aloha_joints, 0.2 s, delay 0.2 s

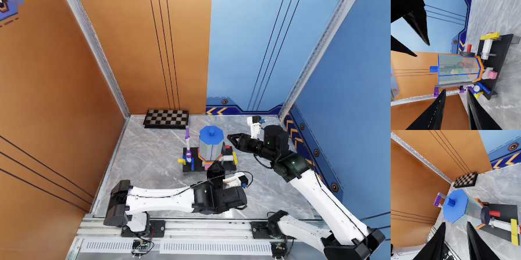R joints 28 61 67 -27 -17 39, 287 -98 345, 66 66 -36, 32 -68 -66, 36. L joints -85 90 78 -43 -68 28, 189 -29 275, 94 -12 -31, -32 -11 -94, 37. Camera -131 52 897, 64 1 -77, 1 -100 -1
[-1.487, 1.577, 1.359, -0.757, -1.182, 0.483, 0.40, 0.482, 1.071, 1.162, -0.473, -0.292, 0.685, 0.39]

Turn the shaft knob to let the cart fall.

[-1.487, 1.577, 1.359, -0.757, -1.182, 0.483, 0.39, 0.378, 1.005, 0.972, -0.301, -0.319, 1.393, 0.39]
